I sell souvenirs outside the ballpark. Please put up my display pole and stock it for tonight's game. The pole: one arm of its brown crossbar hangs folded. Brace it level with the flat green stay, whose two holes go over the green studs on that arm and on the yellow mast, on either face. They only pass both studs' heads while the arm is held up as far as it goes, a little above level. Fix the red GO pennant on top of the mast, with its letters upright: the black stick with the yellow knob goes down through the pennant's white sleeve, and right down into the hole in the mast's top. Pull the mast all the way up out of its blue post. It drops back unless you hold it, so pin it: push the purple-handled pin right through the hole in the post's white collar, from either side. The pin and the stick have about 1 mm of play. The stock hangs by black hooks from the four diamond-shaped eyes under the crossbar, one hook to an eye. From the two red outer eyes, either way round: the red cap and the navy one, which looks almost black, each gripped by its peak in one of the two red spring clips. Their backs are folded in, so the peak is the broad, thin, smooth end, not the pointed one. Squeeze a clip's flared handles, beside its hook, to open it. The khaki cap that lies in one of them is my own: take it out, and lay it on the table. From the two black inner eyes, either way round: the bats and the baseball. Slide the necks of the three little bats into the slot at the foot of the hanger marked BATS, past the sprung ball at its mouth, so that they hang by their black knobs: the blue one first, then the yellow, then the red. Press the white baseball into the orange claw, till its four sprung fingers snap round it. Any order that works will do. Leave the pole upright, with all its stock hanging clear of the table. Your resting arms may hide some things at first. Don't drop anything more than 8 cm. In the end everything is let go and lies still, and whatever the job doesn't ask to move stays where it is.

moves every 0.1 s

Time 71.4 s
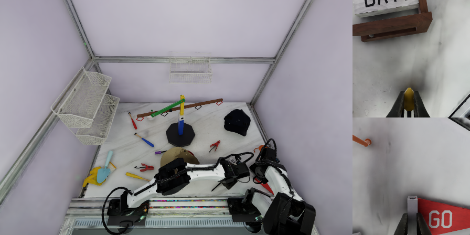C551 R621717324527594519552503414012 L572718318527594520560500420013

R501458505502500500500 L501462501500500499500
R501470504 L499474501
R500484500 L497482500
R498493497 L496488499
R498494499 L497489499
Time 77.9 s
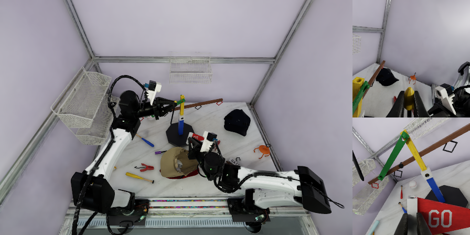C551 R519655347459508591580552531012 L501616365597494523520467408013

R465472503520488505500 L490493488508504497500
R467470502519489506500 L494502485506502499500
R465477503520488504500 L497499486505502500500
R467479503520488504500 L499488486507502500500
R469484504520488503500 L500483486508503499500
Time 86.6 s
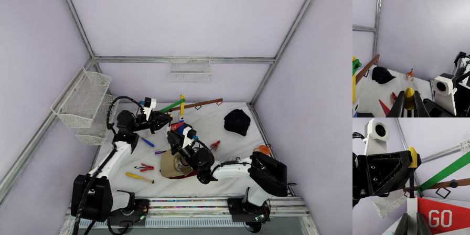C551 R495647351436473572564533569013 L497630356598489517514474405014

L499509497
L499509497
L499510497
L499509498
L499510498
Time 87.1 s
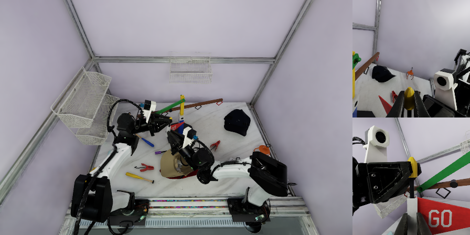C551 R495647351436473572564533569013 L497633355598489517514474404014

L499510498498500500500
L498512498
L499509499
L500506499
L500503500
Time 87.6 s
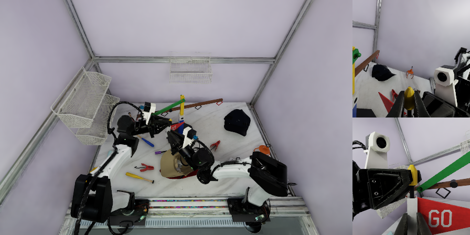C551 R495647351436473572564533569013 L496635355598489517514473405014

L500503500
L500503500
L500503500
L500503500
L500503500
L500502500
hold
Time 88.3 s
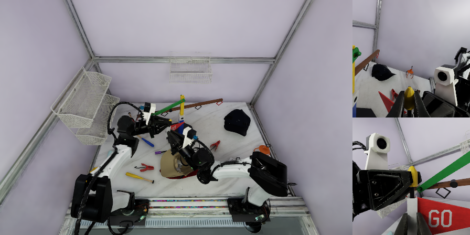C551 R495647351436473572564533569013 L496636355598489518514473405013

hold
hold
L500501500500500500521
L500501500500500500521
L500501500500500500512
hold
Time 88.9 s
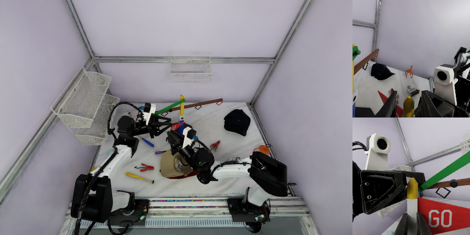C551 R495647351436473572564533569013 L496636354598489517514472405033

hold
hold
L490498495502501500500
L482497490502503500500
L477496486503504500500
L485494486503504500500
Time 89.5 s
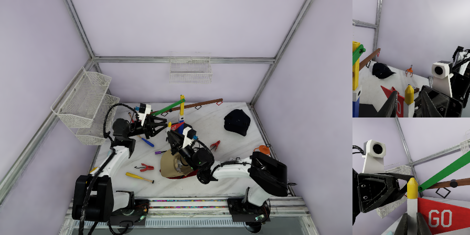C551 R495647351436473572564533569013 L491636353598489517513473405033

L488496489502503501500
L489499494
L488502498500500500500
L489504500499499500500
L491505502
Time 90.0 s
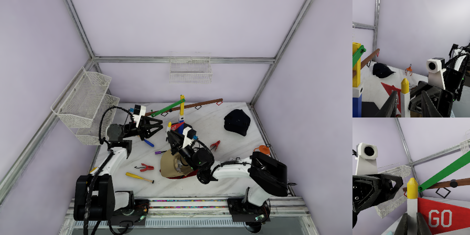C551 R495647351436473572564533569013 L486635351598489516513475404033

L491505504497499500500
L492505504497499500500
L491506504496499500500
L494505504497499500500
L496505504497500500500
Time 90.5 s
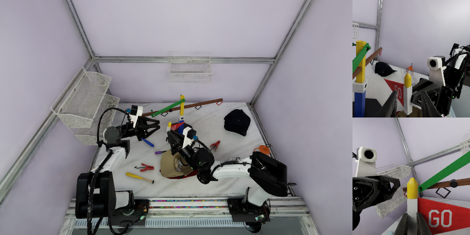C551 R495647351436473572564533569013 L483636351598489517514475404033

L499504503
L499504504497500499500
L499503505497499499500
L499504505497499499500
L499503504497499499500
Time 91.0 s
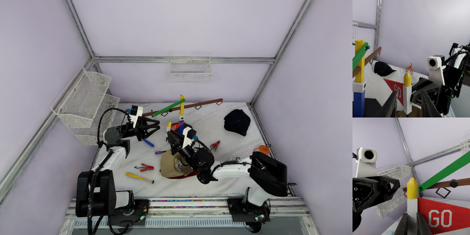C551 R495647351436473572564533569013 L483637351598489516513474404033

L499503504
L499501504
L499500502
L499499502
hold
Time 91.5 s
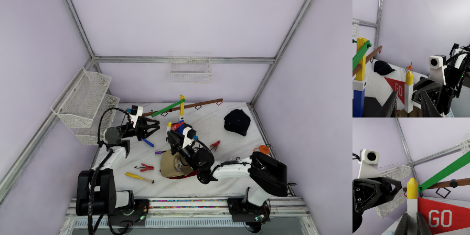C551 R495647351436473572564533569013 L483637352598490517513472405033

hold
hold
hold
hold
R506490510501505495500
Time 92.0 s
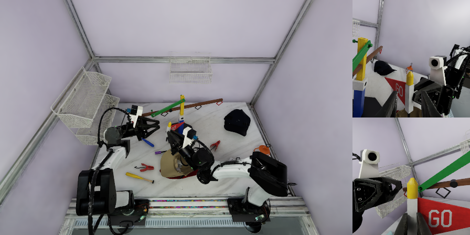C551 R494647351436474572564533569013 L483637352598489517514472405033

R511481521502510490500
R513476525502511489500
R516468525504513490500
R514470522504513489500
R512472522505513487500
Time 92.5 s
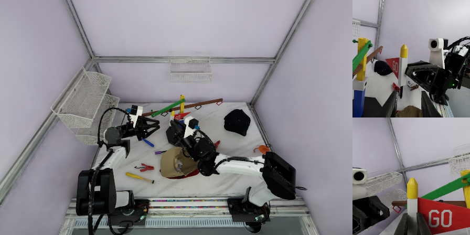C551 R499634359444474578574525562013 L483637352598489517514472405033

R510481517503510489500
R511479517504510490500
R512475518504510491500
R514467522505511492500
R512473516504509494500
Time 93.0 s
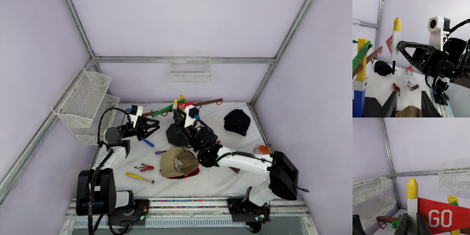C551 R502623367451474583583516554013 L483637352598489517514472405033

R512477520504510493500
R511480525503512491500
R512478530504513491500
R511479535504514492500
R508488537502513491500
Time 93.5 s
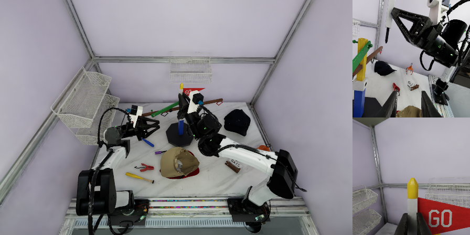C551 R508609376462468587590511543013 L483637352598489517514472405033

R506494538501513491500
R504500529500510492500
R503502526500509493500
R502504523500508493500
R502503524500508494500
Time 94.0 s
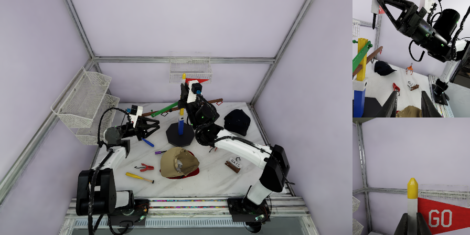C551 R511604386471467590594506533013 L483637352598489517514472405033

R502505522499508494500
R501505519499506495500
R500506516499505495500
R499511512500504496500
R498515509500502496500
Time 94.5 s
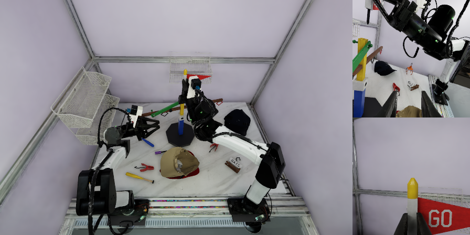C551 R512603390475466591596503527013 L483637352598489517514472405033

R496518507501501497500
R497519506502501498500
R496520506
R495519506
R496515505499500497500
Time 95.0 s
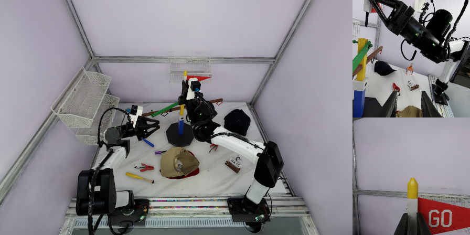C551 R512604391476464590596504527013 L483637352598489517514472405033

R497513504
R496514505499500497500
R496512504499500497500
R496509503
R497505501
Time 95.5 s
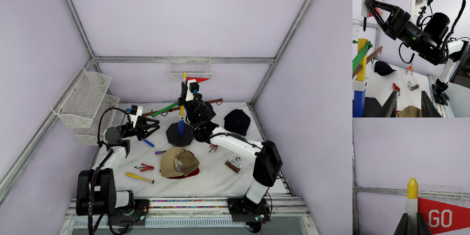C551 R512608392476465591597502526013 L483637352598489517514472405033

hold
hold
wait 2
R497502497
R494505496499499500500
R492506494
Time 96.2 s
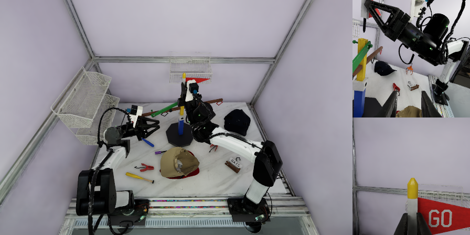C551 R511608392475465591596501526013 L483637352598489517514472405033

R493506495499498500500
R494507496
R497508499499500500500
R499507500
R500506501
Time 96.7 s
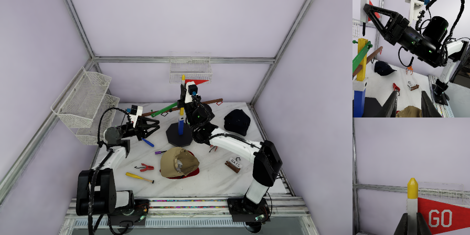C551 R511611392475466591596500527013 L483637352598489517514472405033

R500504501
R500502500
hold
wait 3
R499503499500501501500
R500504499
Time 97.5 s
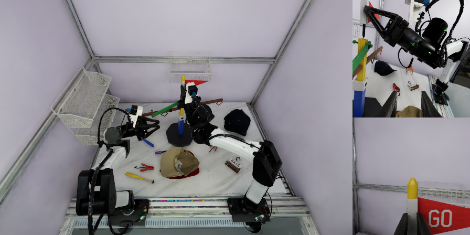C551 R511612392475466591596501527013 L483637352598489517514472405033

R500506500
R500507500
R500508499
R500509499
R500507499
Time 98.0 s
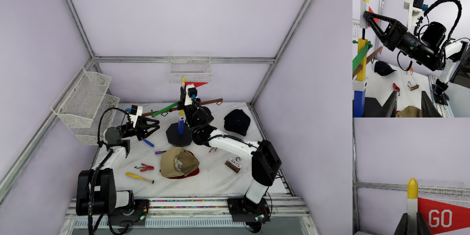C551 R511615392475466591596500527013 L483637352598489517514472405033

R500507499
R500507499500501502500
R500507499
R499508500
R499508499
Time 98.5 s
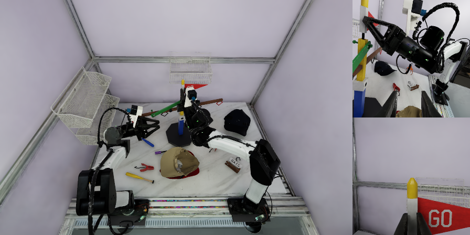C551 R511617392475465590596501527012 L483637352598489517514472405033

R500507499
R499508499
R499509499499501500500
R499510500
R499509500
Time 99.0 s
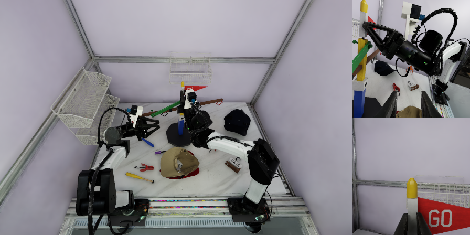C551 R511620392475466591596501527012 L483637352598489517514472405033

R499505499
R499503499
R499502499
R499502499
R499502499
R498502499
R499502499
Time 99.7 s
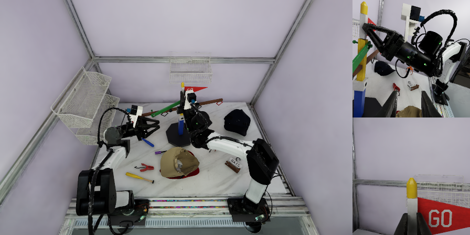C551 R511621392476466591597501526013 L483637352598489517514472405033

hold
hold
hold
hold
hold
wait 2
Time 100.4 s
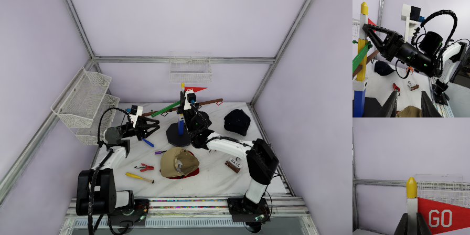C551 R511621392477466591597501525012 L483637352598489517514472405033

R499500500500500500524
R499500500500500500524
R500500501500500500514
hold
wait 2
R505500490
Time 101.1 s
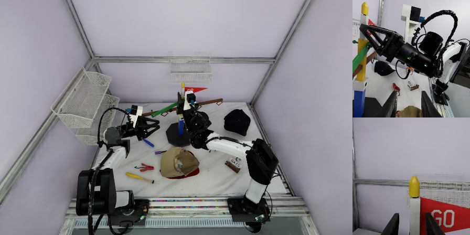C551 R510622391476466591597501526036 L483637352598489517514472405033

R508501482
R510501476
R511488477503500503500
R514479478505501505500
R514479481505501505500
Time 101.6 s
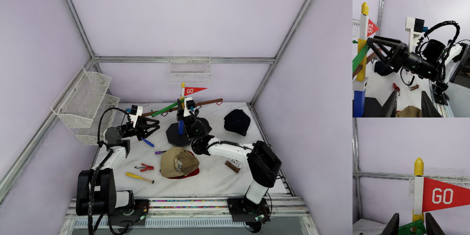C551 R510628386474469592596499527036 L483637352598489517514472405033

R513485482503501504500
R510487484503501503500
R510487485503501504500
R510487485503501504500
R510487485503501503500
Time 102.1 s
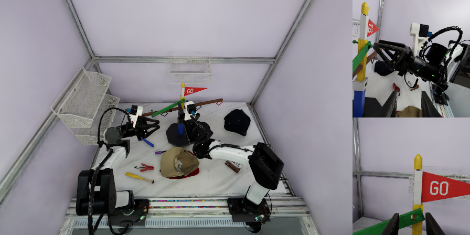C551 R511630382474470592596499527036 L483637352598489517514472405033

R510485486503501503500
R510483488503501504500
R510482491503501504500
R509482492503501504500
R509483493503501503500
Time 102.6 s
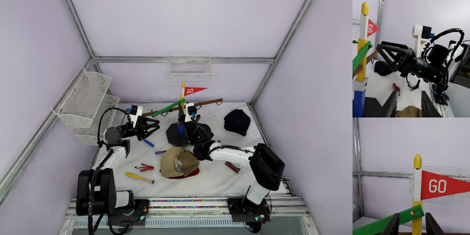C551 R511630381474469592596499527036 L483637352598489517514472405033

R508483493502501503500
R508484493502501503500
R507486494502500503500
R504492497
hold
